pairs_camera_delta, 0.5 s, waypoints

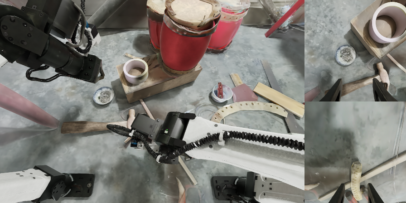R 48 172 482, 2 45 89, 8 -89 45, 35. L -184 -88 424, 11 7 99, 96 25 -13, 48. Camera 562, -1 -45 -89

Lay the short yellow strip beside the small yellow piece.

R: position x=-8 y=+15 z=+36 rotation rx=+0.0 ry=+0.1 rz=+0.4 grip=+1 | L: position x=+0 y=+0 z=+0 rotation rx=-0.1 ry=+0.0 rz=+0.0 grip=+1
